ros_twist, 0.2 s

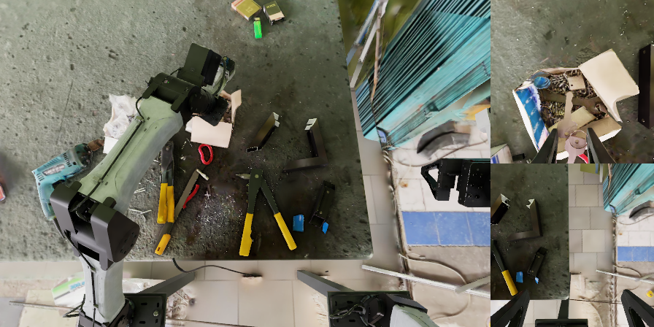R 276 -360 309, 46 0 -89, -1 -100 0, 95. L 509 84 126, 42 -15 -90, -55 -83 -12, 30. Camera 157 3 751, 29 0 -96, -1 -100 0

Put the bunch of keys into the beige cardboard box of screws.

right_twist: {linear: {x: 0.000, y: 0.000, z: 0.000}, angular: {x: 0.00, y: 0.00, z: 0.00}}
right_gripper: {position: 0.095}
left_twist: {linear: {x: 0.014, y: -0.006, z: -0.038}, angular: {x: -0.02, y: 0.00, z: -0.06}}
left_gripper: {position: 0.024}
